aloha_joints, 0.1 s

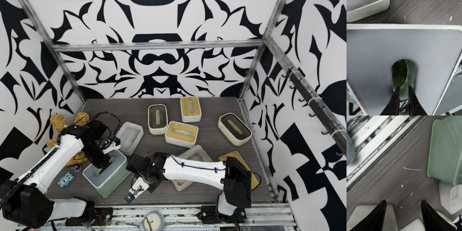R joints 72 92 75 -55 2 -68, 115 41 131, 12 30 -95, 63 71 31, 59. L joints -15 76 65 -83 7 25, 184 235 140, -10 -10 -99, -62 -77 15, 15. Camera -133 -87 888, 63 0 -77, -1 -100 -1
[-0.266, 1.330, 1.143, -1.445, 0.123, 0.432, 0.15, 1.262, 1.614, 1.313, -0.958, 0.027, -1.179, 0.62]

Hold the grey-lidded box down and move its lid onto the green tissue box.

[-0.270, 1.323, 1.116, -1.418, 0.105, 0.445, 0.28, 1.463, 1.646, 1.408, -1.186, 0.086, -0.726, 0.79]
